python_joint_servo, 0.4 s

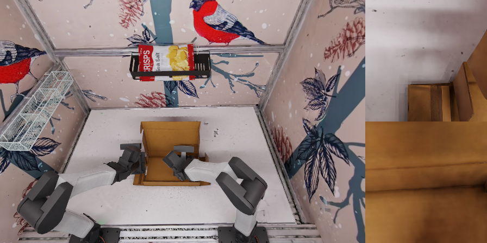R joints 49 102 56 -18 30 46, 282 -66 14, 63 -4 -77, -7 -100 -1, 41. L joints -31 87 38 -2 -17 -25, 302 160 20, 66 -7 -74, -3 -100 6, 43. Camera -127 -76 887, 65 1 -76, 0 -100 -2
right.servo_j([0.863, 1.780, 0.977, -0.312, 0.526, 0.810])
right.gripper.move(0.041)
left.servo_j([-0.539, 1.511, 0.666, -0.043, -0.292, -0.432])
left.gripper.move(0.043)

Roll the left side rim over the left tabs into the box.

right.servo_j([0.860, 1.783, 0.970, -0.336, 0.507, 0.806])
right.gripper.move(0.042)
left.servo_j([-0.496, 1.433, 0.633, -0.020, -0.195, -0.460])
left.gripper.move(0.039)
